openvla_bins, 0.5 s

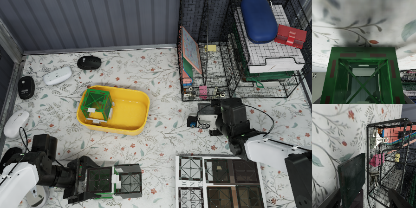R 199 24 914, -17 -35 92, -2 -94 -35, 67. L -176 236 791, 72 31 62, -5 -87 50, 77. Camera 864, -1 -49 -87

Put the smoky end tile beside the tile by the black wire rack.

129 135 124 124 129 130 194 128 128 128 128 128 128 101
